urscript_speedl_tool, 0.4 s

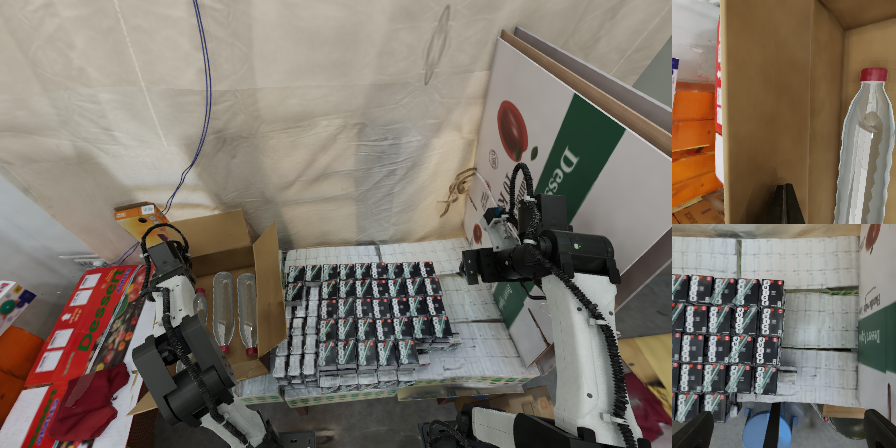R 313 539 344, -4 88 48, 100 0 7, 94. L -489 709 384, -63 74 24, 78 60 20, 0. Camera 916, -2 75 66, 100 2 0

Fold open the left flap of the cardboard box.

speedl(in_tool([0.000, 0.000, 0.000, 0.00, 0.00, 0.00]), a=5) # right
rq_move(0) # right
speedl(in_tool([-0.033, -0.106, 0.081, -0.01, 0.00, 0.00]), a=5) # left
rq_move(255) # left
